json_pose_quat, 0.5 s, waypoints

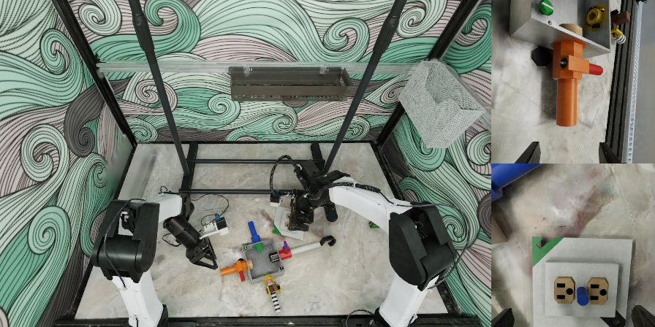R 335 -98 76, 7 30 -95, 97 -24 -1, 87. L 192 166 57, -46 -64 -62, -68 -20 70, 45. Camera -52 74 844, 63 -1 -78, -1 -100 1
{"right": {"position": [0.335, -0.098, 0.076], "rotation": [0.099, -0.777, -0.610, -0.122], "gripper": 0.087}, "left": {"position": [0.192, 0.166, 0.057], "rotation": [0.433, 0.773, -0.462, -0.036], "gripper": 0.045}}

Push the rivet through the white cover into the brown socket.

{"right": {"position": [0.340, -0.098, 0.075], "rotation": [-0.001, -0.793, -0.609, -0.001]}}
